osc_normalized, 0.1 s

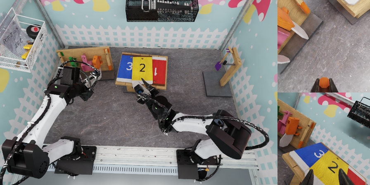R 296 -9 234, 87 50 1, 43 -77 47, 37. L 293 242 174, 55 -20 -81, -63 -74 -25, 14. Camera -139 -19 922, 48 2 -87, 4 -100 0

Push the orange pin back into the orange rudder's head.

[0.000, 0.000, 0.000, 0.000, 0.000, 0.000, 0.23, 0.050, 0.018, 0.080, -0.058, -0.075, 0.060, 0.75]
